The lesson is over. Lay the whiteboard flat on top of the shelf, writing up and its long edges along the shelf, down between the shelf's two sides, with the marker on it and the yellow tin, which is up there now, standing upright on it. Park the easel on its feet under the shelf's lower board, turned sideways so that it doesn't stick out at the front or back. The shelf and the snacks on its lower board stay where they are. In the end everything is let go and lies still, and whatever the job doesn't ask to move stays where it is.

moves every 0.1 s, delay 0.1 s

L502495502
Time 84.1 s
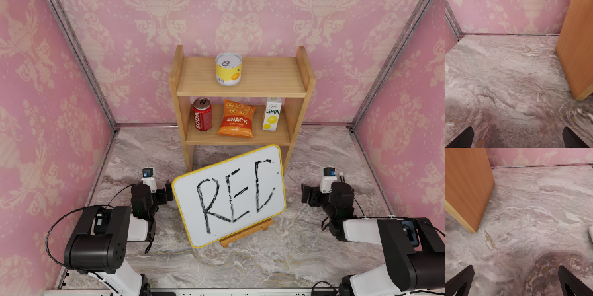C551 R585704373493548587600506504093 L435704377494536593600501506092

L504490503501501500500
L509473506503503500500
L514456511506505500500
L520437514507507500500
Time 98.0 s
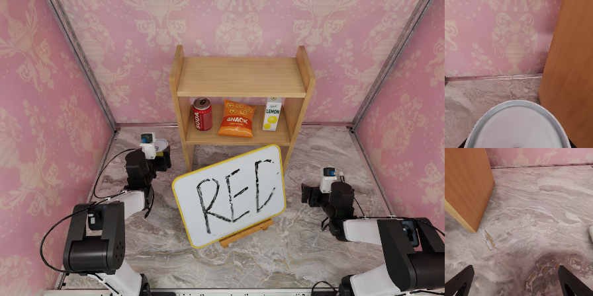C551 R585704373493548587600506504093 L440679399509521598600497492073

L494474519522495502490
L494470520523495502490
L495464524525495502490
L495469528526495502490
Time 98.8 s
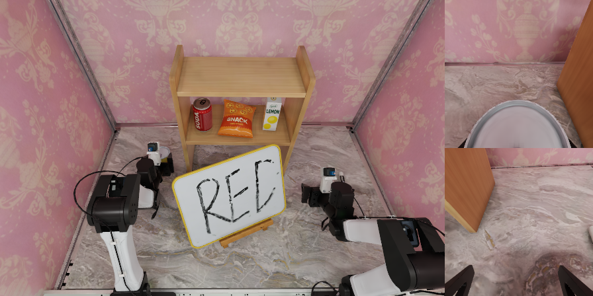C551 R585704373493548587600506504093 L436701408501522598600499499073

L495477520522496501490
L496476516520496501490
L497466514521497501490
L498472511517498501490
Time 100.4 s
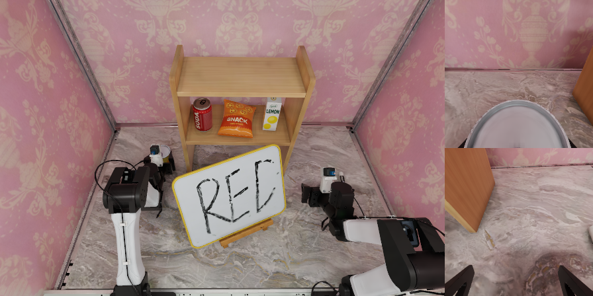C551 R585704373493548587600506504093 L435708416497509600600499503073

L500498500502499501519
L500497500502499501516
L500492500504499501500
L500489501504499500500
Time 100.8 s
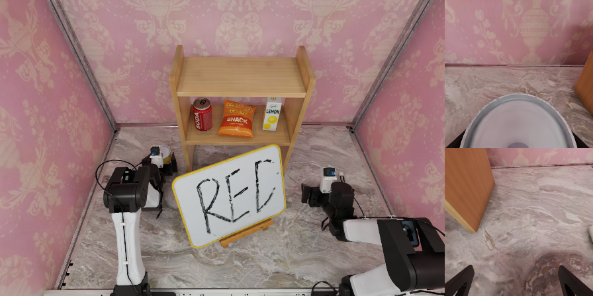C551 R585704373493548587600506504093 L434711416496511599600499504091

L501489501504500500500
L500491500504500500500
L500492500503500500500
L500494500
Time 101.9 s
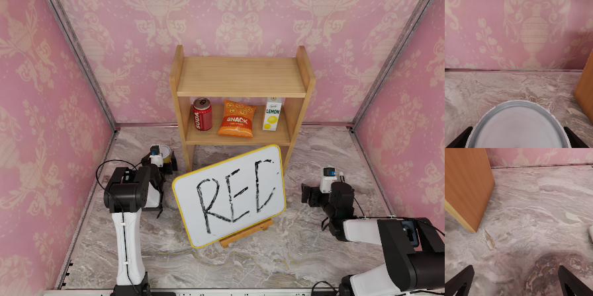C551 R585704373493548587600506504093 L434708416496508600600500504091

L500447492500501500500
L501438488497505500460
L502442484493509500460
L504460475486515500477
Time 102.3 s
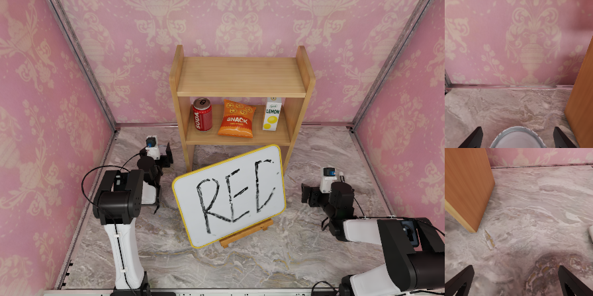C551 R585704373493548587600506504093 L435689414498504600600499503063

L505478468480519500500
L509490462476522500500
L516495459474524499500
L524494457474526499500
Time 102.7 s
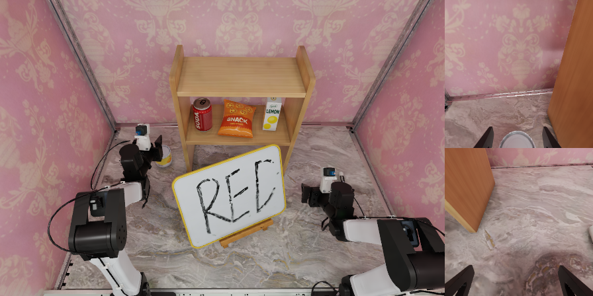C551 R585704373493548587600506504093 L435672406512512598599500488051

L528489458475526498500
L532480460477526498500
L535476459477526498500
L539475457477526497500
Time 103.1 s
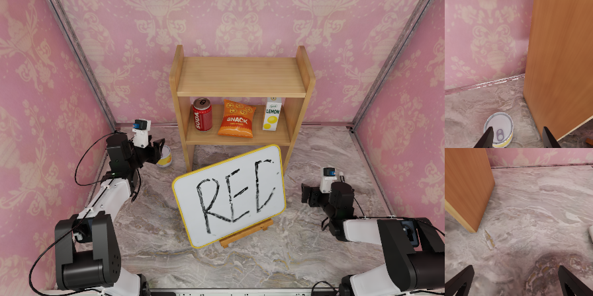C551 R585704373493548587600506504093 L442663396534529589594496466051

L543475455477526497500
L548476453477525496500
L553475451476526496500
L551479453478524496500
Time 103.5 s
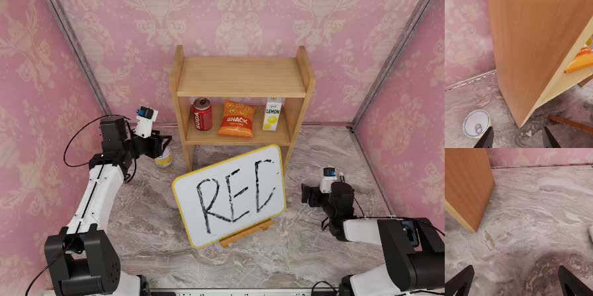C551 R585704373493548587600506504093 L453650388552541574584489447051

L546485457478522496500
L539498463478518497500
L538502466477518497500
L539499466479518498500
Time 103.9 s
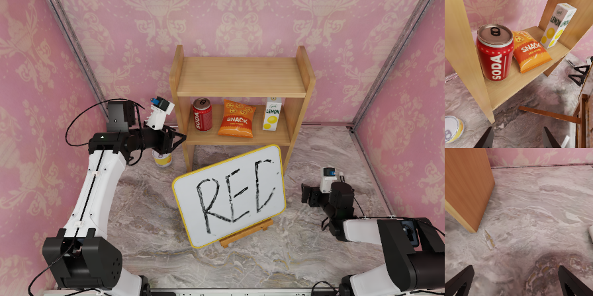C551 R585704373493548587600506504093 L467641379566549556572480433051

L536496468482516497500
L537495467482517498500
L537497468482517498500
L534498472483516498500
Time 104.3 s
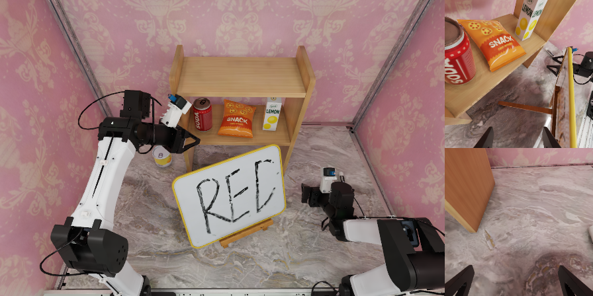C551 R585704373493548587600506504093 L479638373574555539561471426051

L530502472483515498500
L523503473484512498500
L520501476487511498500
L517501477488510498500
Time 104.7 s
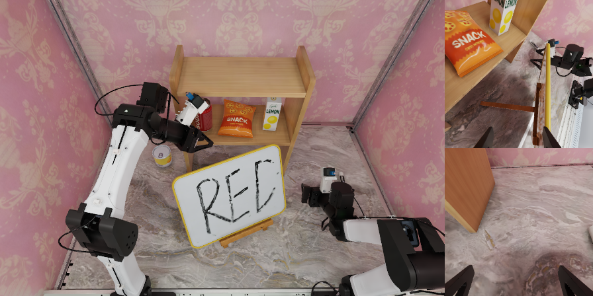C551 R585704373493548587600506504093 L488637368577559523551464422051

L515500480490508498500
L512500483490507498500
L510501484491506498500
L510500486491506498500
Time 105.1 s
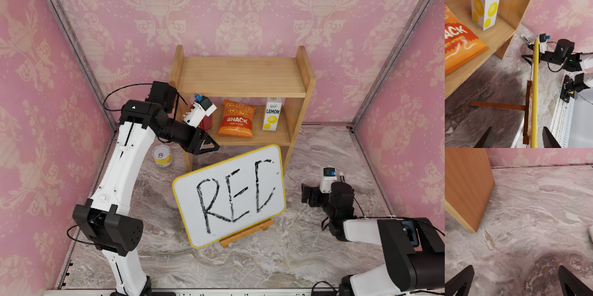C551 R585704373493548587600506504093 L492637365578560516546461421051

L510501485491506498500
L510500486491506498500
L507501487492505498500
L504500488493504498500
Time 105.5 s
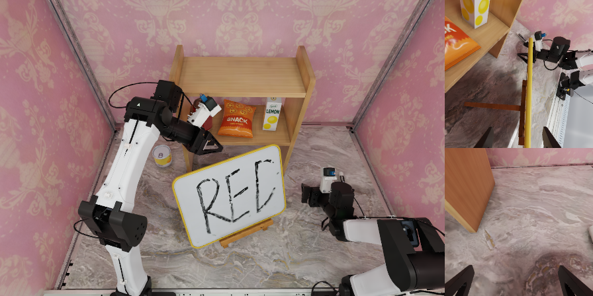C551 R585704373493548587600506504093 L495637364578561511544459420051

L502500489494503497500
L502500490494503497500
L503500491494503497500
L502500491494503497500
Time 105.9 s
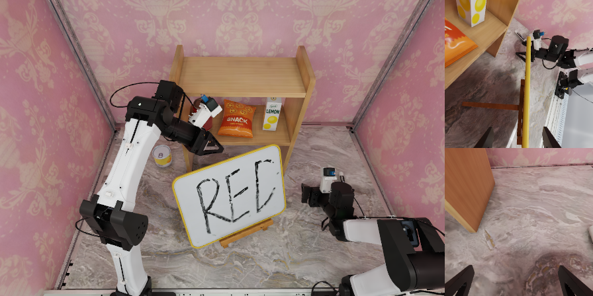C551 R585704373493548587600506504093 L495637363579561510543458420051

L502500493495502498500
L501500496497501499500
L500499498
hold
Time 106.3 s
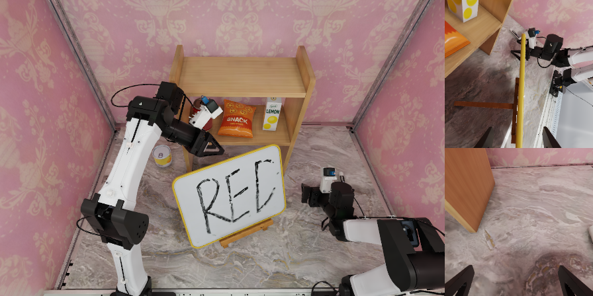C551 R585704373493548587600506504093 L496637361580560505540453421051

hold
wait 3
L501503501
L502504500
L506510498500501501500
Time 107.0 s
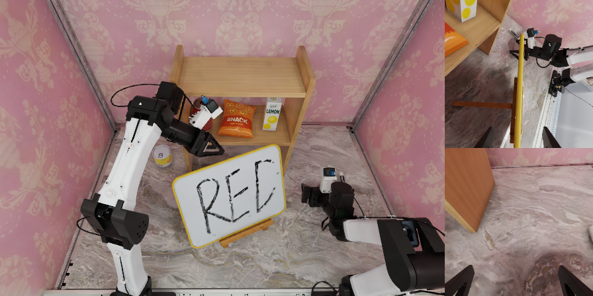C551 R585704373493548587600506504093 L496637361580560505540453421051

L509515496499502501500
L513517493500503502500
L512514492502502502500
L510509493503502501500
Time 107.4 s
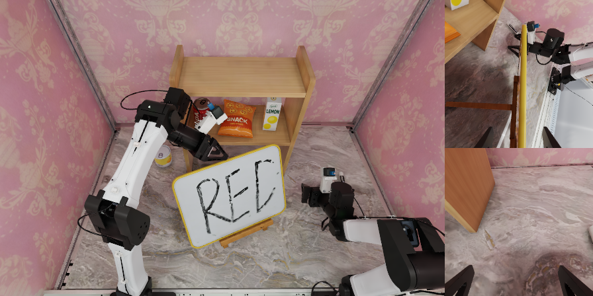C551 R585704373493548587600506504093 L499643360579561499538450422051

L506504494504500501500
L504502496505500501500
L503502495504499501500
L503502495504500502500
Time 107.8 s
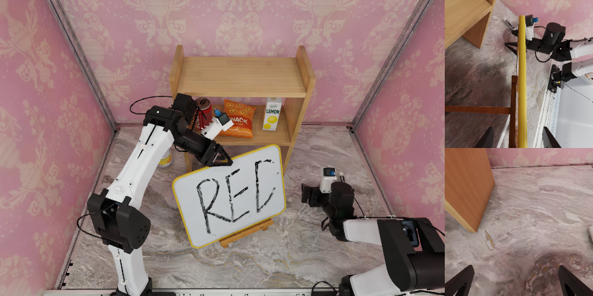C551 R585704373493548587600506504093 L502647358579561497536450421051

L503502496504499502500
L502501496504499502500
L502503495503499502500
L500500496503499502500
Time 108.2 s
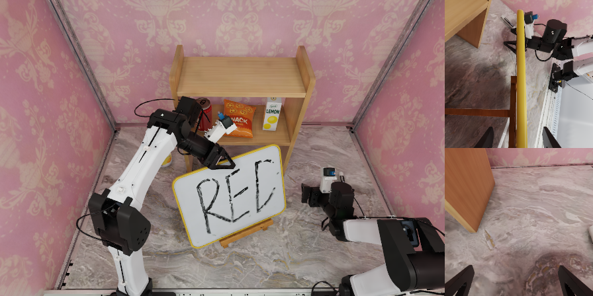C551 R585704373493548587600506504093 L504650358579562496535450420051

L499497497503499501500
L498496497503498501500
L497496497503498501500
L497496497503498501500
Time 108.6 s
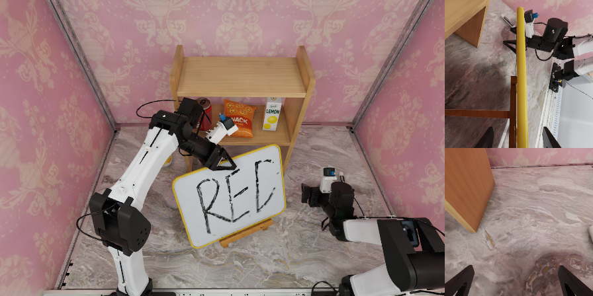C551 R585704373493548587600506504093 L505650358579562496534451420051

L497495497503498501500
L498494497503499501500
L499497498502499501460
L499501500500499501460
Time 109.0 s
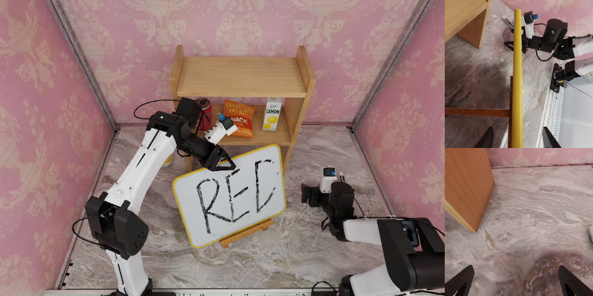C551 R585704373493548587600506504093 L504649357578562498535453419041

L499503501499500501468
L500502500499500500488
L500502499499500500492
L500501499499500500492
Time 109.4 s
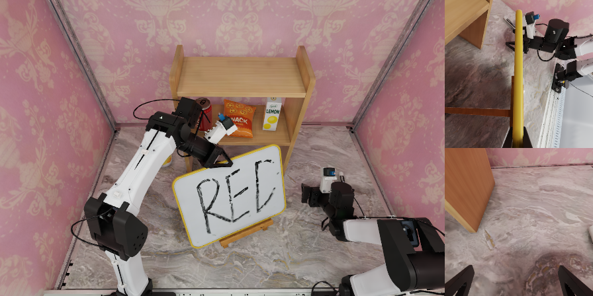C551 R585704373493548587600506504093 L504649357578563500536454419009

L500502499499500500492
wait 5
R501495501500500502478 L499499501
R502489502500499504478 L499496502
R503474503501498509488 L498490504498500500492
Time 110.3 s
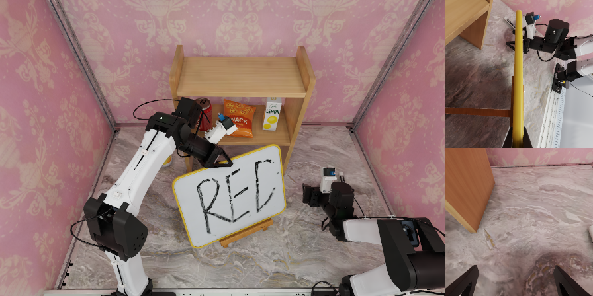C551 R585704372493549587600506504077 L504649357578563500536454419009

R505458505503497513500 L497484506
R503458505503497513500 L498483506498500499492
R500460500501495514500 L499479503498500497492
R498465495498494515500 L499474501499499495492
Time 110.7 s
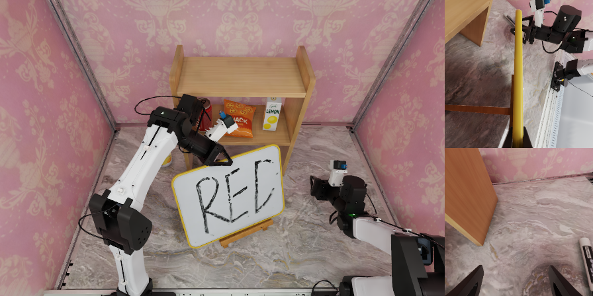C551 R588693374489543589599515505072 L504648358576565497537453420009

R500462492497494517500 L499469500499499493492
R498468494498495514500 L500471500499499493492
R496459489498493517500 L503464495496498490492
R496451484497492520500 L505459489493497487492
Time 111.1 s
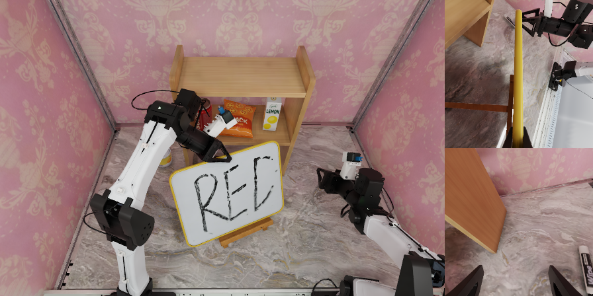C551 R590681374481541589596528508072 L503644358576565498538452421009

R498435480498492523500 L508448480490495484492
R495426478499491525500 L511439473488494480492
R492429476497489526500 L511430469487494477492
R491436475494489527500 L510421467488494475492
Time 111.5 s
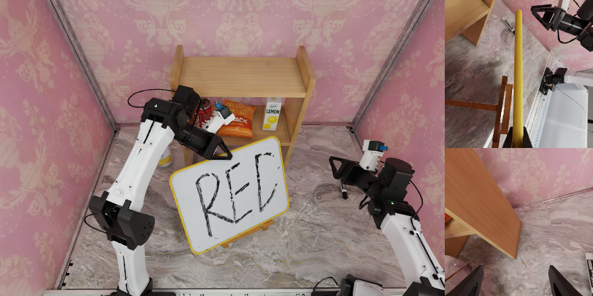C551 R593659370470533590588545513072 L503638355579562497542443429009

R489461480493490521500 L509430472492497477492
R489459480493491521500 L509429476493497476492
R491453479494491521500 L510429479492497476492
R496435478496492522500 L509424481490497475492
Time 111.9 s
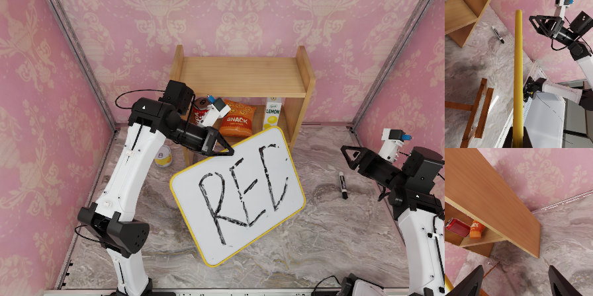C551 R593643366459528587577562517072 L504626350586552498541431441009

R496428477498492523500 L508418481490497473492
R492456482496493518500 L506429482494500477492
R490460480494492519500 L503429484494500477492
R491456478494492520500 L501427487494499477492
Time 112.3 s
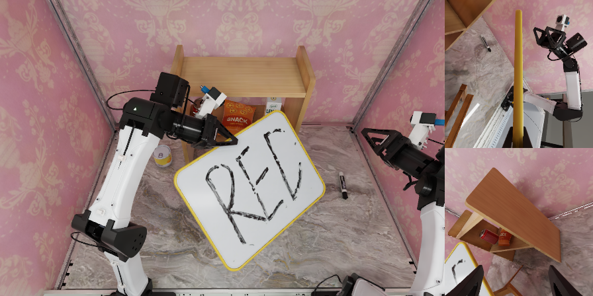C551 R594621361452518586565573521072 L506614350592540501536419454009

R490440472495492521500 L500424492493497477492
R485433467497492521500 L498420493494497476492
R478444466495490520500 L495424495495498478492
R476457469493490519500 L494431497497498480492
